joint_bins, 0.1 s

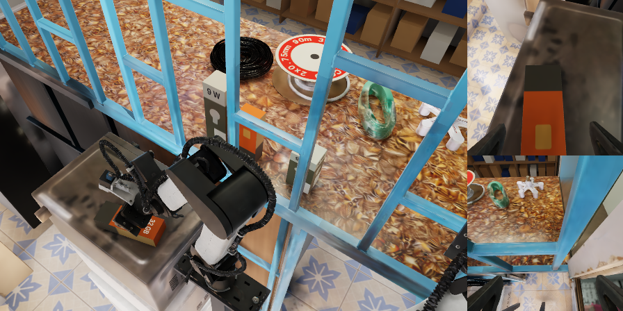R joints -42 39 65 -67 -33 -26, 188 -218 325, 83 -2 -55, -2 -100 0, 94. L joints 79 77 17 10 -17 -21, 9 461 37, -16 67 -73, 97 26 3, 87. Camera -231 -22 828, 52 36 -78, 57 -82 0

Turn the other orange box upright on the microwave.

128 128 128 128 128 128 255 130 148 126 155 128 131 240
